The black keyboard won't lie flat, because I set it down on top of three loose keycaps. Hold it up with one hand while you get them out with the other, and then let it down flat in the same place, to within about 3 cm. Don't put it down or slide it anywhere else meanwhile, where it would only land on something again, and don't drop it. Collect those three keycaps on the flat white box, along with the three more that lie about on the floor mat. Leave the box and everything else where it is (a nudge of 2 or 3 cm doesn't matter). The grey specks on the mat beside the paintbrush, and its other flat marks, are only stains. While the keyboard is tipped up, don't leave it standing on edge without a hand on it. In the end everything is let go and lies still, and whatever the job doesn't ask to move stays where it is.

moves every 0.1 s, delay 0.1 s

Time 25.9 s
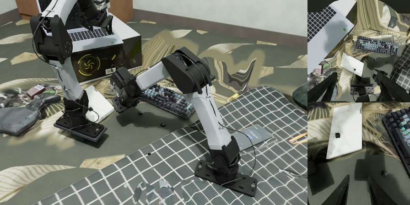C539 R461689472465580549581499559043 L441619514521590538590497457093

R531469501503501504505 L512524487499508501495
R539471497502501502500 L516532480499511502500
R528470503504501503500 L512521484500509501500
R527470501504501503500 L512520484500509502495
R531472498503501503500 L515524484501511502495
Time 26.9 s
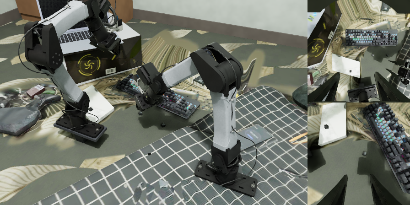C539 R487682464469582549584500554055 L453641502527592529578497438078

R529476497503500502500 L509523485500509503500
R528476496503500502500 L509523486501509503495
R531477492502500501500 L512525485502510503495
R539476489501501501500 L515532481501512503500
R527476495503500502500 L509523486500508503500
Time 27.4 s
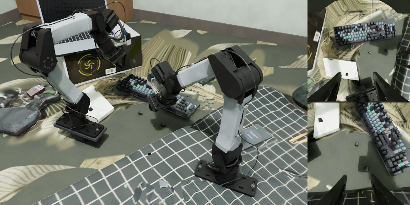C539 R501677459471583549586500551055 L460653494529593523568497427074

R527477495503499502500 L508523486500508503494
R531479490501499501500 L511525486501509502494
R539478487501500500500 L514533481501511503500
R526478494503499502500 L509524486501508503500
R525479493503499502500 L508525488500508503495
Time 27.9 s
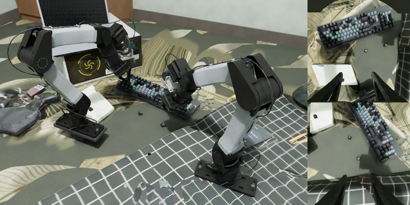C539 R514672455473583549587500548055 L465664487529594518557498418068

R530482489501499501500 L511528489501509503495
R537480486501500500500 L513537484499511504500
R526480493503499501500 L507529487498508504500
R525480492504498501500 L507530491499506504500
R530482488502498500500 L511533494500506502500
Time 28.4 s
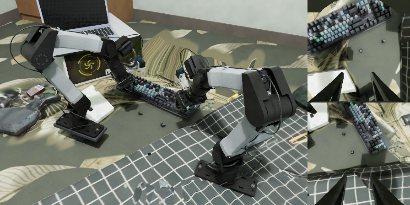C539 R526668450475584548589500546055 L471674484531594515548498412063

R534481486 L511539492499506504500
R524481491503497501500 L504532491499504505500
R519484492503496501500 L503527496500502504500
R517485493503497501500 L504523500
R517483494504497501500 L502524501
